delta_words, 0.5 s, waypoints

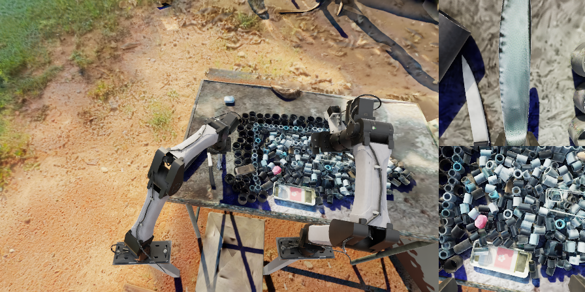R 362 659 442, -3 89 45, 100 2 3, 92. L 1 887 564, 1 97 25, 100 -2 2, 15. Camera 955, 0 83 55, 100 0 0

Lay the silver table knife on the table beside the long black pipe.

R right 0 L right 6 down 37 away 19 tipaway 2 cw 1 close 4
